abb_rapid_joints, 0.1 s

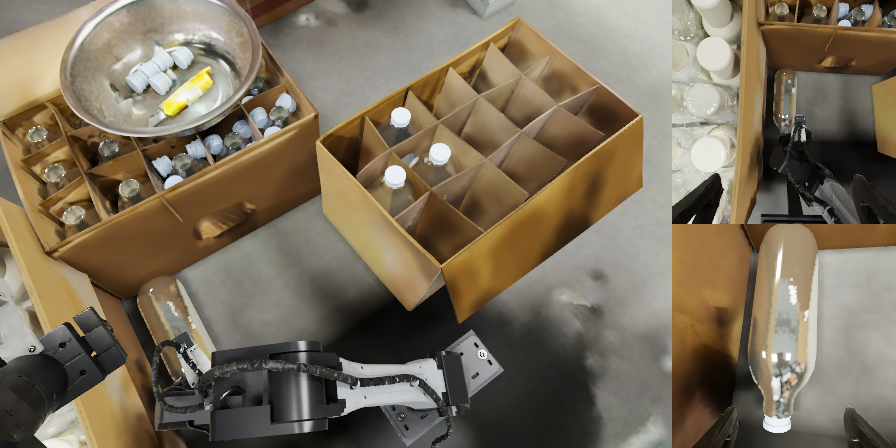R joints 61 140 64 14 27 55, 282 182 182, 60 14 -79, 4 -99 -15, 73. L joints 13 77 99 -84 7 10, 274 215 626, 48 -1 -87, 2 -100 2, 93. Camera 58 6 1127, 33 -22 -92, -56 -83 0
T_ROB_R: MoveAbsJ [61.0,139.9,64.2,13.5,27.2,55.0], vmax, fine, tool0;
T_ROB_R: g_MoveTo 73.2;
T_ROB_L: MoveAbsJ [12.9,76.8,99.0,-84.0,6.5,10.2], vmax, fine, tool0;
T_ROB_L: g_MoveTo 92.9;

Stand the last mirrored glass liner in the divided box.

T_ROB_R: MoveAbsJ [63.5,148.1,68.4,14.3,28.7,59.9], vmax, fine, tool0;
T_ROB_R: g_MoveTo 73.8;
T_ROB_L: g_MoveTo 93.2;
